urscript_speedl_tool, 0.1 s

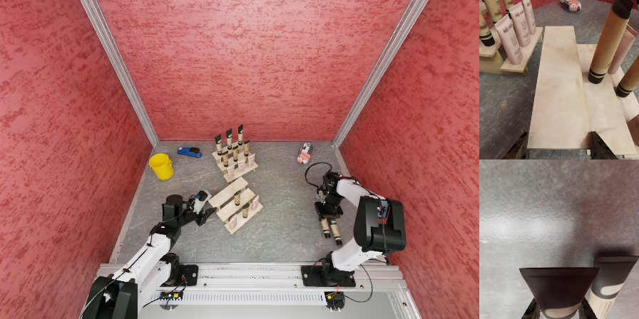R 396 854 343, 3 98 -17, 100 -3 3, 32. L -115 776 372, 68 42 59, 65 0 -76, 51. Camera 894, 1 78 63, 100 -1 0

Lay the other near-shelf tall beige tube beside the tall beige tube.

speedl(in_tool([0.004, 0.002, 0.029, 0.00, 0.00, 0.00]), a=5) # right
rq_move(193) # right
speedl(in_tool([0.000, 0.000, 0.000, 0.00, 0.00, 0.00]), a=5) # left
rq_move(138) # left
